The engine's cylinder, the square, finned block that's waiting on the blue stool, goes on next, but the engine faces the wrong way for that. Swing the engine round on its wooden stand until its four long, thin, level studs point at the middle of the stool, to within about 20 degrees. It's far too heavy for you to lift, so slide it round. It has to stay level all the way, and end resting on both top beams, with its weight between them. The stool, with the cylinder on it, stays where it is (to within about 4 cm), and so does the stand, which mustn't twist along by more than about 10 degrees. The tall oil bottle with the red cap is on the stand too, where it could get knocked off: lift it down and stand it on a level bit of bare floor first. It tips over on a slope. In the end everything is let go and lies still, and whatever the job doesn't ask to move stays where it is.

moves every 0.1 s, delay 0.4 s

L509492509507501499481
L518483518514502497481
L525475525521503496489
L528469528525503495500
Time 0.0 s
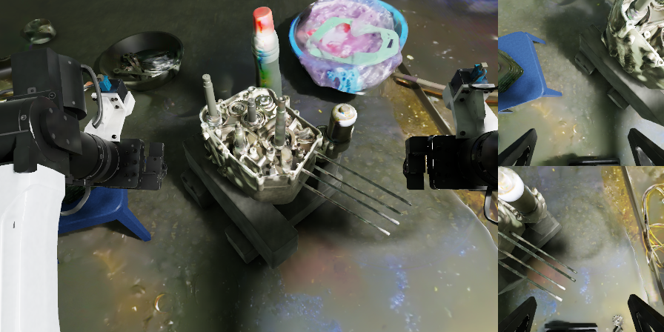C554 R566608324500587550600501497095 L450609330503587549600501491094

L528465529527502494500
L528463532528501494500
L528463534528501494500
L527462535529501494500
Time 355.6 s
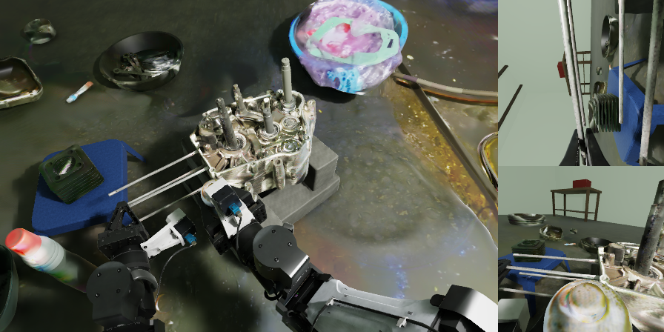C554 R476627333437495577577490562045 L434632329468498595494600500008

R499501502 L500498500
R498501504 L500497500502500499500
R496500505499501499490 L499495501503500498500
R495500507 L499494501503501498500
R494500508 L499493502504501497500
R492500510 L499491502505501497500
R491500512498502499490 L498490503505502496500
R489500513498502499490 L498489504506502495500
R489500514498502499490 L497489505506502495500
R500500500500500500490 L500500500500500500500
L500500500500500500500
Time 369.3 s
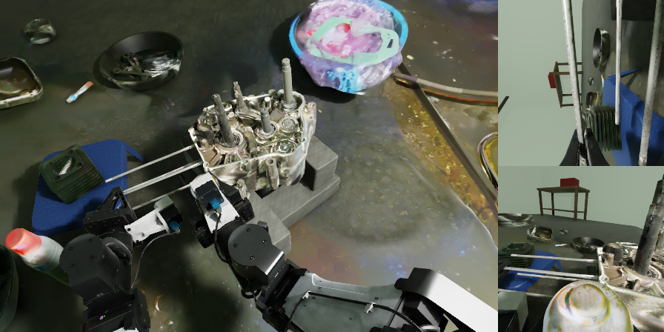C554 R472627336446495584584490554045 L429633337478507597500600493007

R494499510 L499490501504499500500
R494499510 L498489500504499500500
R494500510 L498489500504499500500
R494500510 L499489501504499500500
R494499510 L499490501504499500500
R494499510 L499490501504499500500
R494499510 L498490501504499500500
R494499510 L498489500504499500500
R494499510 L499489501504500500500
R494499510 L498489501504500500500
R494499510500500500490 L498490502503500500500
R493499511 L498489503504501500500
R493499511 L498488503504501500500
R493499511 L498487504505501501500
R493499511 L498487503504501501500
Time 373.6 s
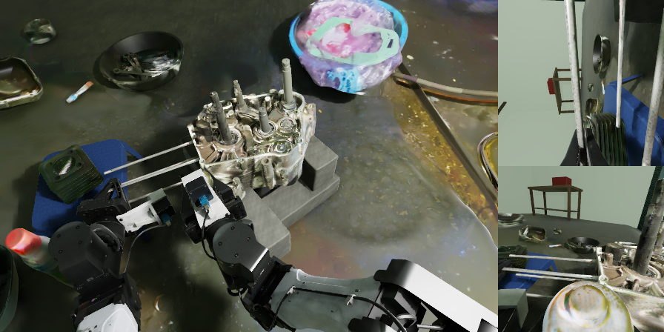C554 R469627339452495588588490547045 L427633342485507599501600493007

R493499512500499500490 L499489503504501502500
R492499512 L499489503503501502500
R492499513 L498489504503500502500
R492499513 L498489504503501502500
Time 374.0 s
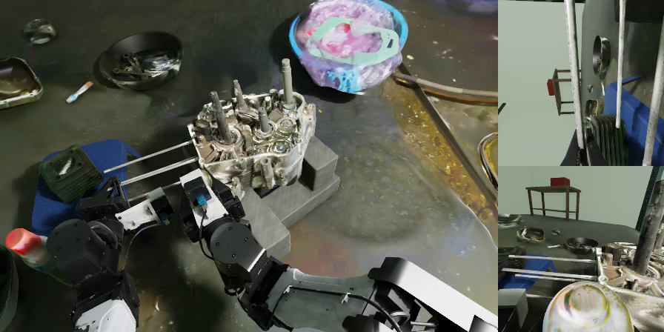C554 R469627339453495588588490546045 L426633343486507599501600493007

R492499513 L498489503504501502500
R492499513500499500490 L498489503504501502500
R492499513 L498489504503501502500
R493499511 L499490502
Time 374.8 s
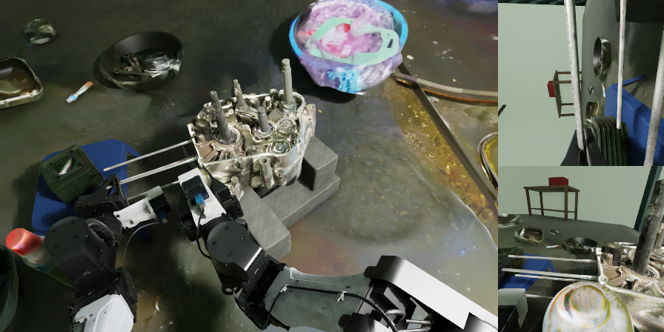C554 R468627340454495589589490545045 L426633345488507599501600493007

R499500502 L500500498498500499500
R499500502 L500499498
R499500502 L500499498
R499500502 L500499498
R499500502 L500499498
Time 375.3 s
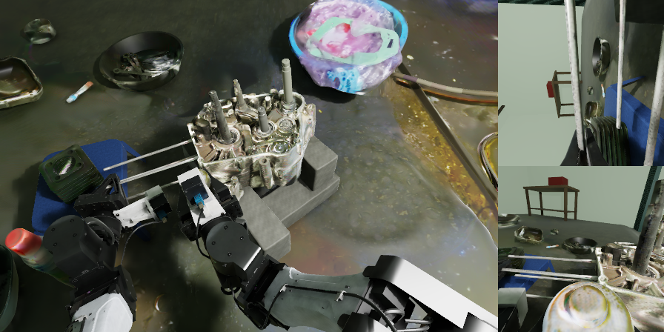C554 R468627340455495589589490545045 L426633345488508599502600493007

R499500503 L500499498
R499500502 L500499498
R499500502 L500499498
R499500502 L500499498
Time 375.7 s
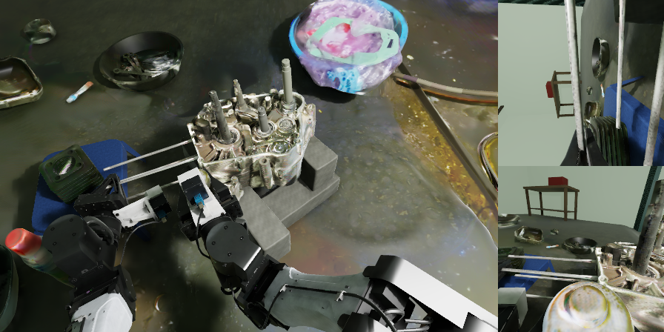C554 R468627340455495589589490545045 L426633345488508599502600492007

R499500502 L500499498
R499500503 L500499498
R499500503 L500499498
R499500502 L500499498
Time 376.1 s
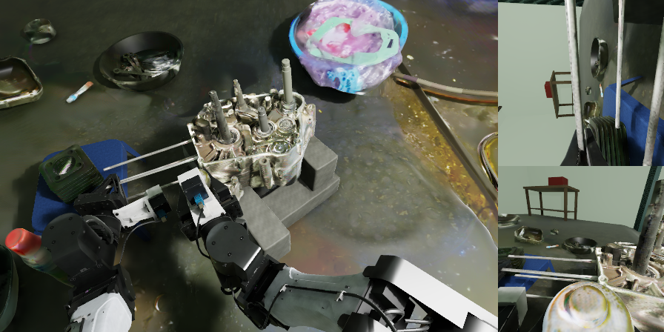C554 R468627340455495589589490545045 L426633345488509599502600491007

R499500502 L500499498
R498500504 L500498499
R498500505 L500497499501500501500
R497500506 L500495500
R496500507500499501490 L500494501502501502500
R495500508 L500493502503501502500
R494500509500500501490 L500492503503502503500
R494500511 L499490505504502503500
R493500512500501501490 L499489506504502503500
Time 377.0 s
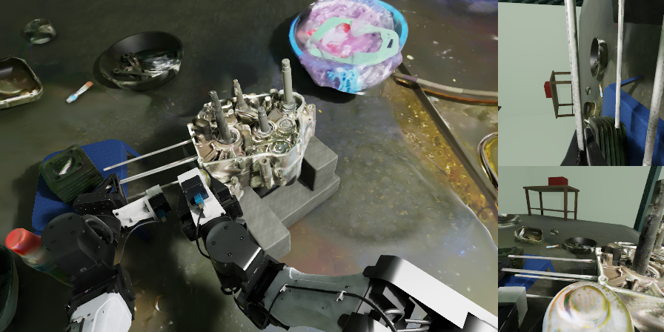C554 R468627340455495589589490545045 L426633345488510599503599490007

R492500513 L498489507504502503500
R492499513 L498489508504502503500
R491500513 L498489508505502503500
R491500513500501501490 L498489509505502503500
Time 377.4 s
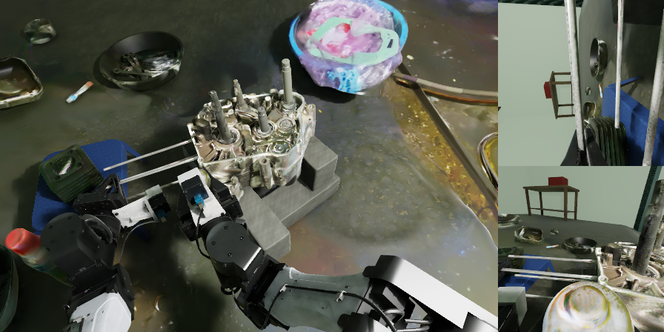C554 R468627340455495589589490545045 L426633345489510599503599490007

R491500513 L498489509505502503500
R491500513 L498489508505501503500
R500500500 L500500500500500500500
R500500500
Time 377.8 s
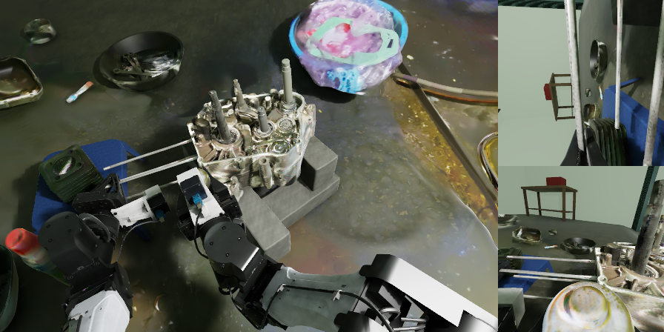C554 R468627340457495590590490543045 L425633345491510599502600490007

R504501497
R504501497
R503501499500500500506 L500498501501500500506
R503501502 L501497502
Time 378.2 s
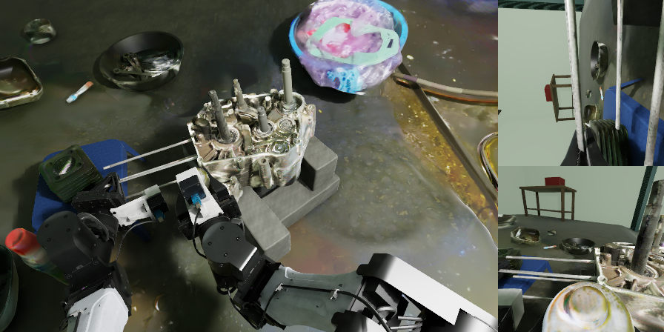C554 R468627340457495590590490542045 L425633346492510599502600491006

R502500504 L501496502501500501500
R502500507 L501495503
R502500509 L501493504502500502500
R501500511500501500500 L501492506503500502500
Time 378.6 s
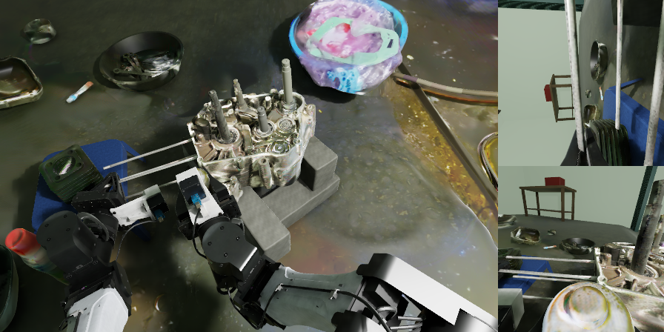C554 R468627340457495590590490542045 L425633346492510599502600490006

R500499514 L501490507503500503500
R500499516500502501500 L500489508504499503500
R499499516 L499489508504499503500
R499499517 L498489508504499503500
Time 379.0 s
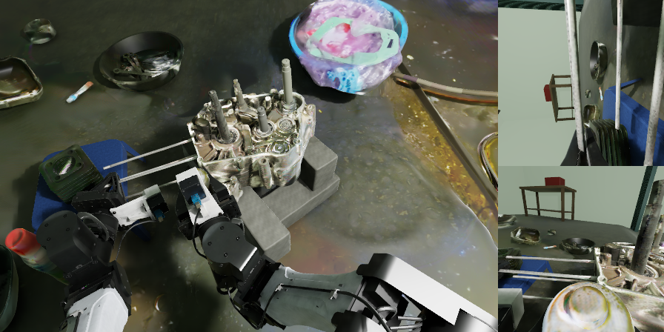C554 R468627340457495590590490542045 L425633346492510599502599490006

R499499517 L498489509504500503500
R499499517 L498489509504500504500
R499499517 L498489509504501504500
R499499517 L498489509505501504500
R498499517500502501500 L498489510505501504500
R500500500500500500500 L500500500500500500500
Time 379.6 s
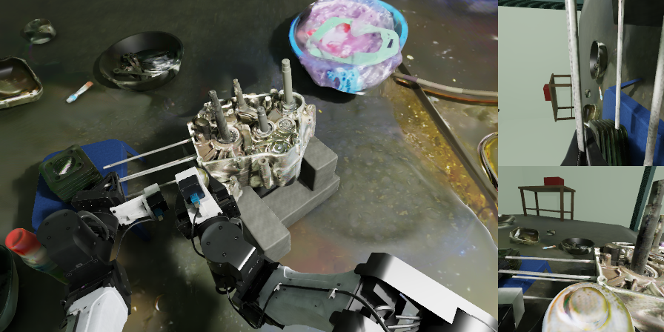C554 R468627340458495591590490542045 L425633346491510599503599490006

R500500500
R504501496
R504501497
R504501499 L502499501
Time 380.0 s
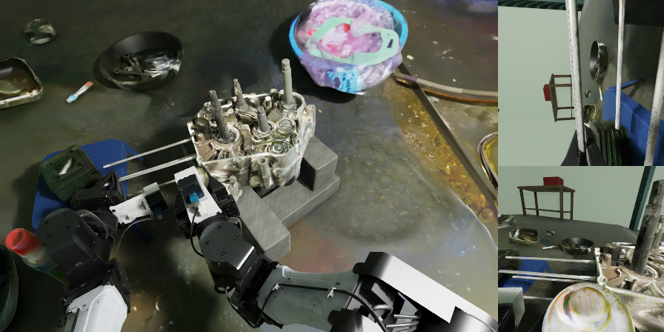C554 R468627341458495591591490541045 L425633347492510599503599490006

R504501500 L502498502501500501500
R504500502500500500500 L502498503502501502500
R504501504 L501497503502500502500
R504500505500501500500 L501496504503500502500
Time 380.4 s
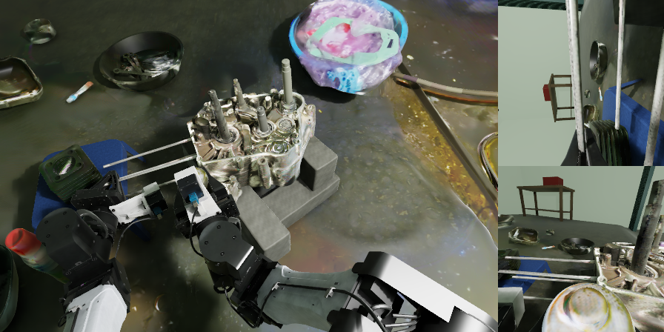C554 R468627341458495591591490541045 L425633347492510599504599490006

R504500507 L501495505503500503500
R504500509 L500494506504500503500
R504500510 L500493507505500504500
R504500512500502501500 L500492508505500504500
R503500514 L500491509506501504500
R503500514 L500491510506501504500
R503499514 L500491509506501505500
R503500513 L501491509505501505500
R503500513 L501491509505501505500
R503500514500503501500 L501491509505501504500
R503500514500503501500 L500491509505501504500
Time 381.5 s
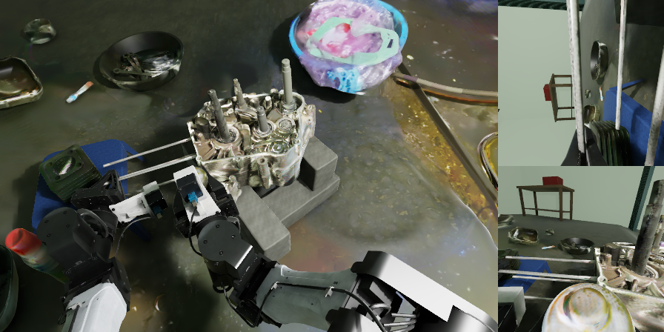C554 R467627341459495591591490541045 L424633348492509599504600491006

R503500514500503501500 L500491509505502504500
R503500514500503501500 L500491509504502504500
R503499514500503501500 L501491510504502504500
R503499514500503501500 L500491510504502504500
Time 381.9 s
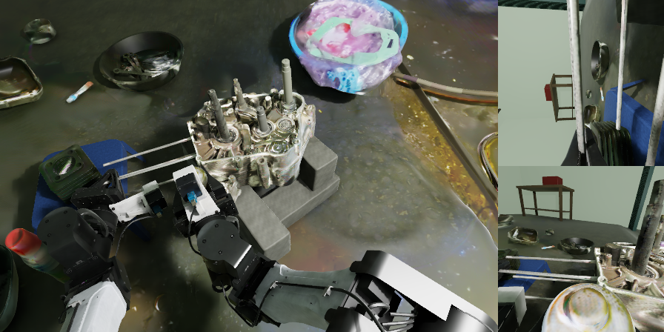C554 R467627341459495591591490540045 L424633348492508599503600492006

R503499514500503501500 L500491510504502504500
R503499514500503501500 L500491510504502504500
R503499514500503501500 L500491510504502504500
R502499514500503501500 L500491511504503504500
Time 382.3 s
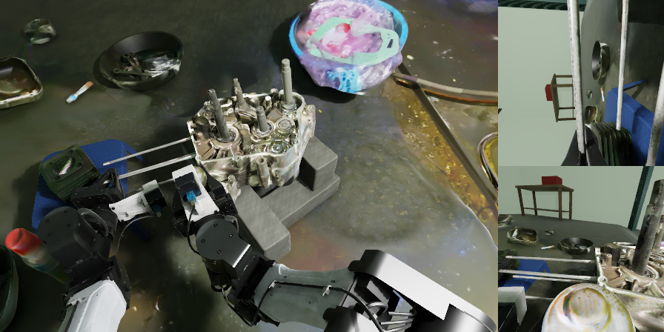C554 R467627342459495591591490540045 L424633348492508599503600492006

R502499514500503501500 L500491511504503504500
R503499514501503501500 L500491511504503504500
R503499514501503501500 L500491510504502504500
R503499514501503501500 L500491510504502504500
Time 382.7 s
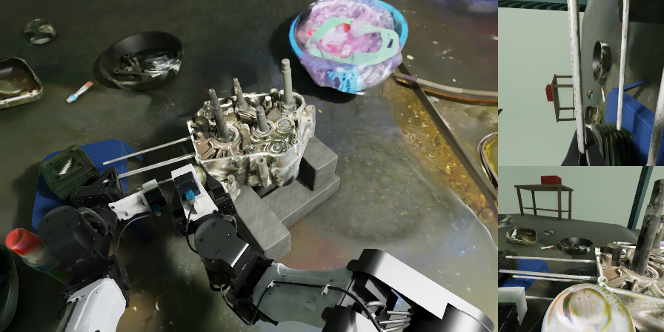C554 R467627342460495592591490539045 L424633349492507599503600493006

R503499514501503501500 L500491510504502504500
R502499514501503501500 L500491510504502504500
R502499514501503501500 L500491511504503504500
R502499514500503501500 L500491511504503504500
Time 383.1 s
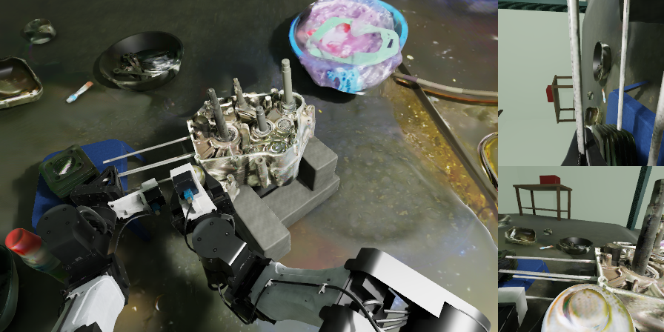C554 R466627342461495592592490539045 L423633350493507600503600493006

R502499514500503501500 L500491511504503504500
R503499514 L500491510504502504500
R503499514500503501500 L500491510504502504500
R502499514500503501500 L500491510504502504500
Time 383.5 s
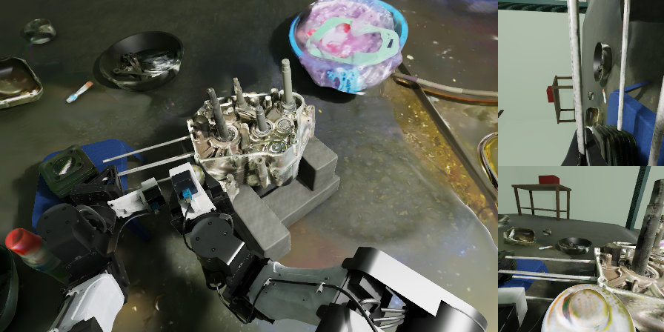C554 R466627343462495592592491538045 L423633351494506600502600494006

R502499514501503501500 L500491511504502504500
R502499514501503501500 L500491511504502504500
R502499514 L500491510504502504500
R502499514 L500491510504502504500
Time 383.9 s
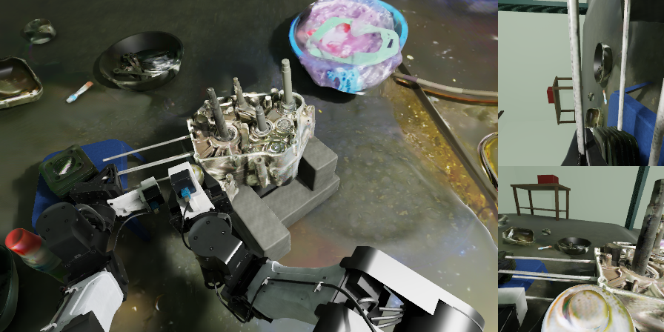C554 R466627343462495592592491537045 L423633351494506600502600494006

R502499514 L500491510505503504500
R502499514 L500491511504503504500
R503499513 L500492509504502504500
R503499511 L500493507503502503500
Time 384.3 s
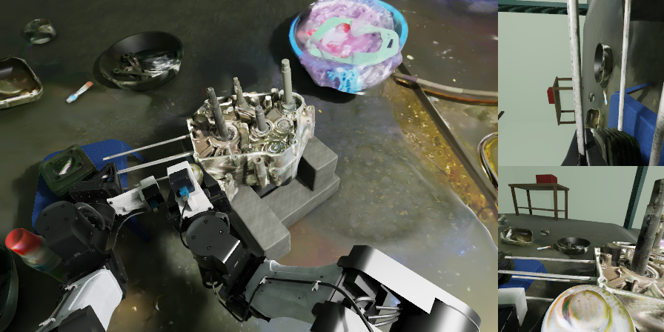C554 R465627343463495593593491536045 L423633352495506600502600494006

R504500510 L500495505502502503500
R505500509 L501497503501502503500
R505500508 L502498502500502502500
R505500507 L503499501499502502500
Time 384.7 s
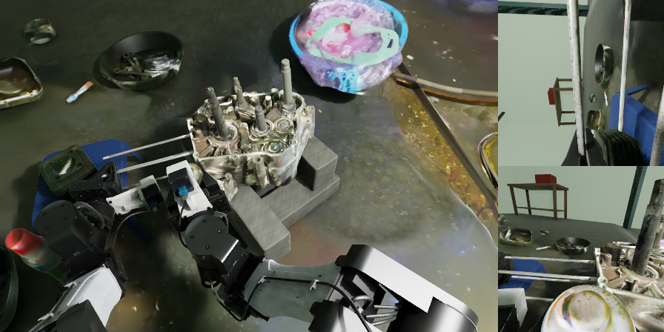C554 R465627344464495593593491536045 L423633352496505600502600495006

R505500507 L503499501499502502500
R505500507 L503499501500502502500
R505500507 L502499501500502503500
R505500507 L502499501501502503500
R505500507 L503499501501502502500
R506500507 L503499501501502503500
R505500507 L502499501501502502500
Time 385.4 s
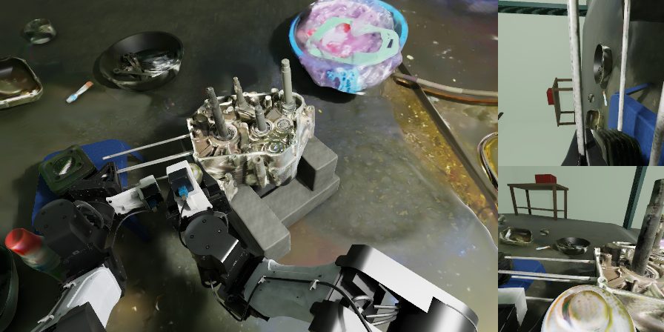C554 R465627344464495593593491536045 L423633352496506600502600494006

R505500507 L502499501501502502500
R505500507 L502499501500502502500
R505500507 L502499501501502502500
R506500507 L502499501501502502500
R505500507 L502499501501502502500
R505500507 L502499501
R505500507 L502499501
R505500507 L502499501
R506500507 L502499501
R508500508500502501534 L501500501500500500534
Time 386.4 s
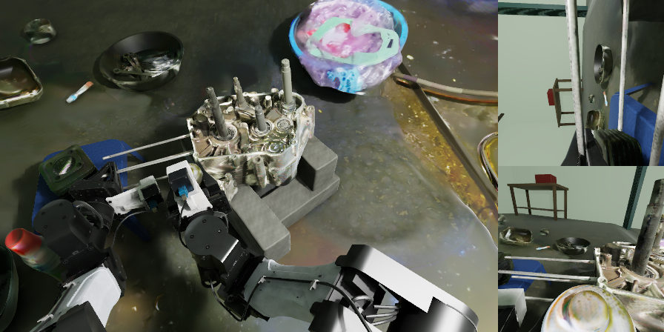C554 R465627344464495593593491536045 L423633352496506600501600494006

R510501509500503500534 L501501501500500499534
R506503506500501499521 L499506500498499495521
R507504506 L498517498494498490500
R507504506 L498517499494497489500
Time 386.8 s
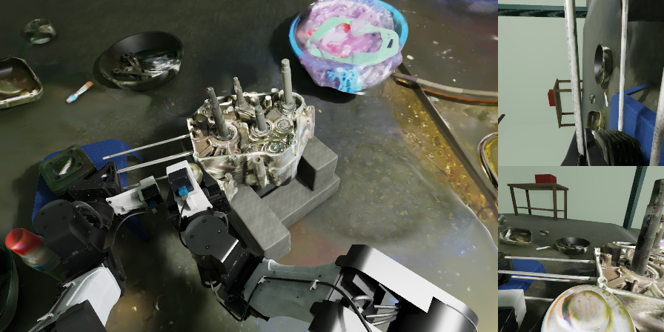C554 R466626345465495594594491534057 L423631353498504600496600496019

R507504506 L498518499494497489500
R507504506 L497518498494497489500
R507504506 L497517498494497489500
R507504506 L497517498494497489500
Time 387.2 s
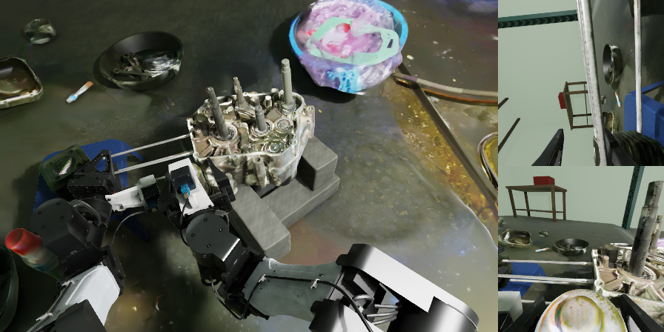C554 R466626344465495593593492535077 L423628353499500600491600499040

R506503506 L498517498494498491500
R506504506 L498517498494498493500
R506504506 L499517498494499495500
R506504506 L500516498494499496500
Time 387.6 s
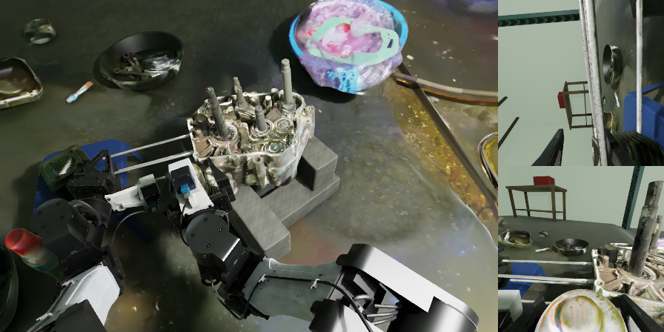C554 R466626344465495593593492535077 L423628353498500600494600500040

R506504506 L500514498495500497500
R506504506 L500509499497500499500
R506504506 L501504499
R506504506
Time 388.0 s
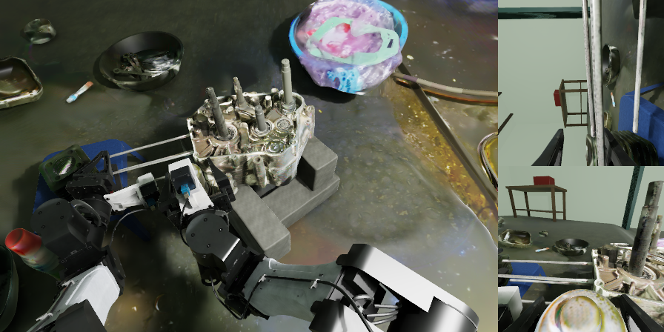C554 R466626344465495593593492535077 L422630353497502600499600498040

R506504506
R506503506
R506504506
R506504506
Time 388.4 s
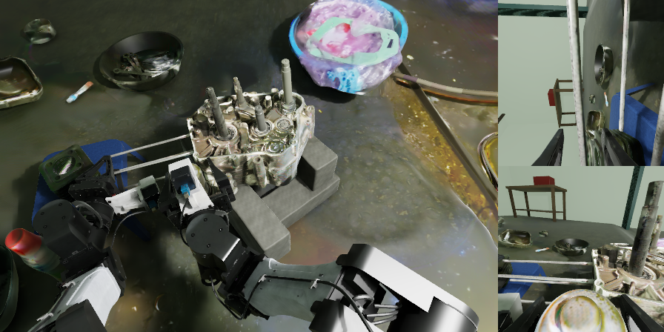C554 R466626344465495593593492535077 L423633352497506600501600494040

R506503506
R506504506
R506504506
R506504506
R506504506
R510504494 L500498488
R514505482 L500498476
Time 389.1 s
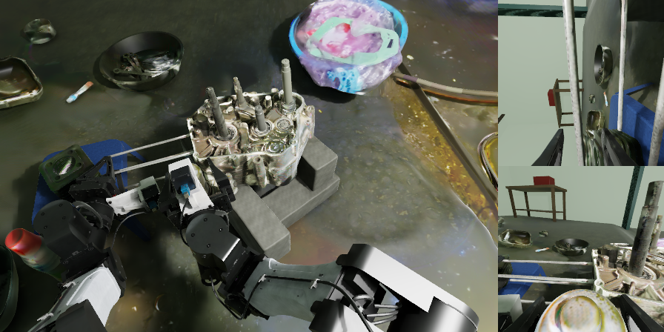C554 R466626344465495593593492535077 L423633352497506600501600494040

R518507468 L502495465
R513506455 L503492460
R512506453 L505495463498502499500
R519502459498501498500 L510488473493503498500
R525500465496502497500 L513480484489504497500
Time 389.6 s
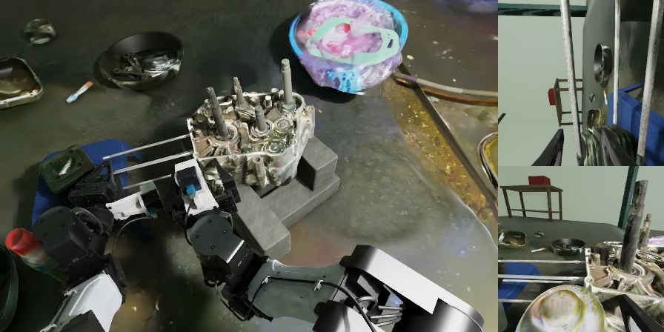C554 R470626343468495594594492532078 L422632347495505600500600495040

R527500467494500495500 L514472491487504496500
R528504473490499493500 L512467494486503496500
R529510480487498491500 L513473494484502495500
R530515486484498488500 L513477493483501495500
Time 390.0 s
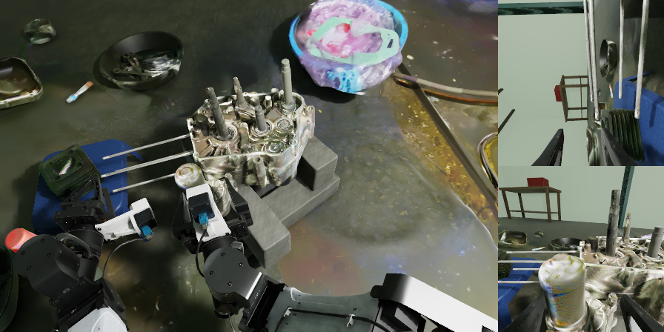C554 R476625332471494595596494529079 L423626337494503600497600497040

R518524490485496487500 L510488494486500495500
R518527492484496486500 L509486492486499496500
R518525492483496486500 L509482492486499496500
R525515490483496488500 L511469492486499498500
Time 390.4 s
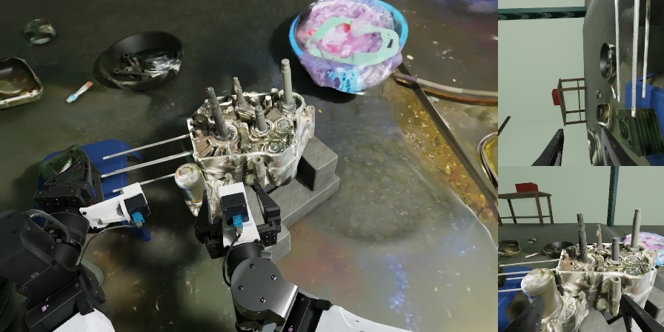C554 R491614326478495597597501523079 L427610336497512599496599488040

R515510490486494492500 L508476493490499499500
R515513490485494491500 L508481492488498498500
R516518491483494490500 L507485492486498497500
R524515490481494490500 L509472493486499498500
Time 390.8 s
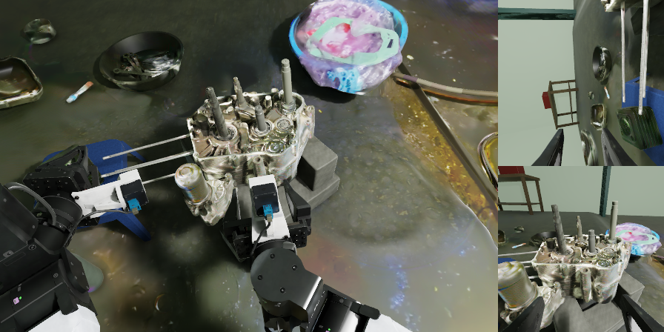C554 R503614326484507598599498516079 L430599334497520598497598480040

R515513489484493492500 L507477492490499499500
R514514489484493493500 L505494492492498498500
R515517489482492492500 L502511493492498497500
R524514489481494493500 L502509494494499498500
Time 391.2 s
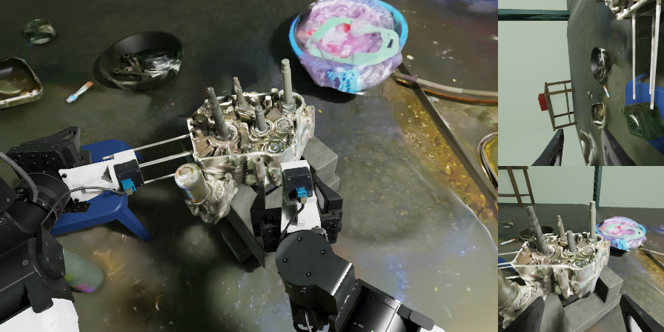C554 R514611326489515598599497511079 L432589334497528596496596472040

R513514490483492494500 L501503496497499499500
R511512488483491495500 L501500497
R513514489482491495500 L501497498
R521511489480492495500 L501496499
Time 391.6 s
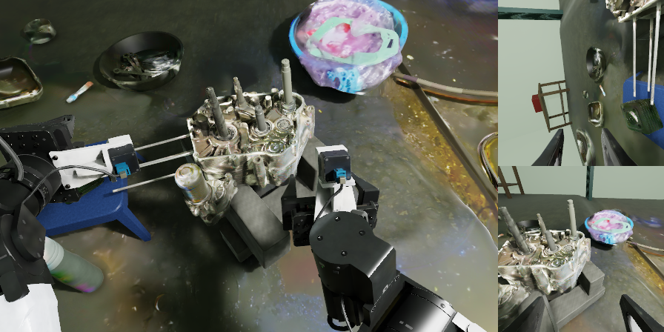C554 R526607325495524597600496506079 L433588333496535594498594465040

R510514489483491495500 L501496499
R506514489482488496500 L501498500
R507516490481488496500
R517512491480490497500
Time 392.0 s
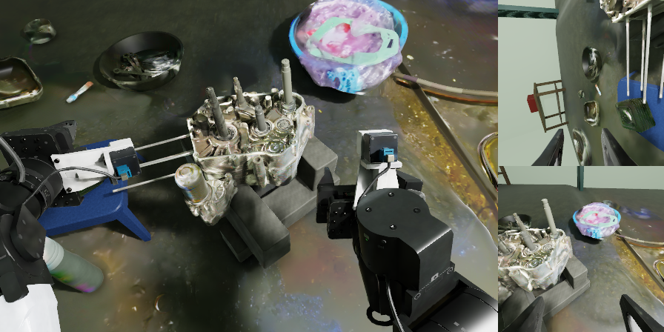C554 R537603324500530595600497501079 L433589332496537593499593463040

R505511492483488498500
R497514493484486499500
R492516494485485500500
R495514494486487501500
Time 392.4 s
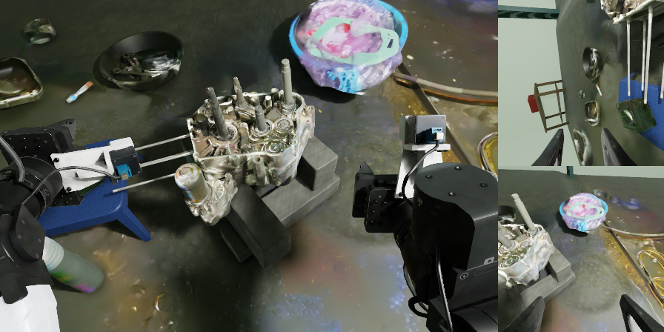C554 R551600322508540591600494494079 L434588332496536593499593464040

R494512495488488501500
R489512495489487502500
R487512496490487502500
R488512497491488502500
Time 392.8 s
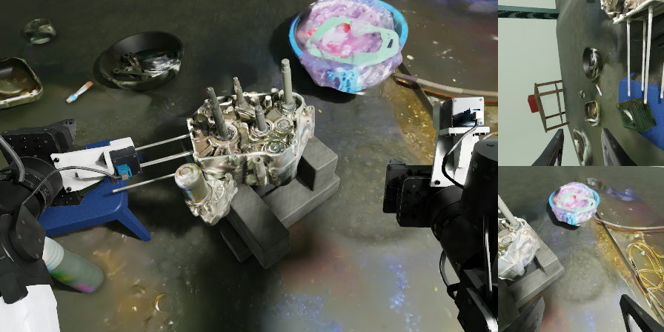C554 R558598321511548587599491493079 L433588332496536593499593464040

R488511497492489503500
R488511498492489503500
R488510498492489503500
R485511498493489503500
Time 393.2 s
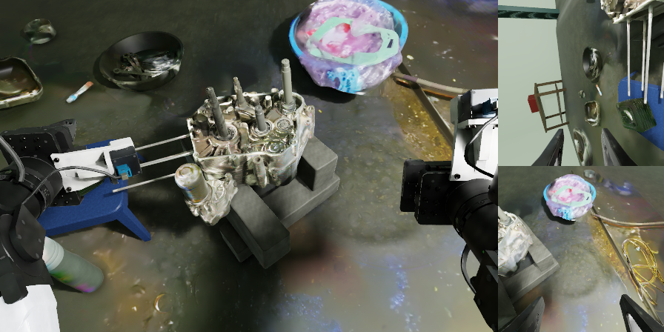C554 R561598320510552585599490494079 L433588332496536593499593464040

R483512498494489503500
R481512498494489504500
R481512499495490504500
R482511499495490504500
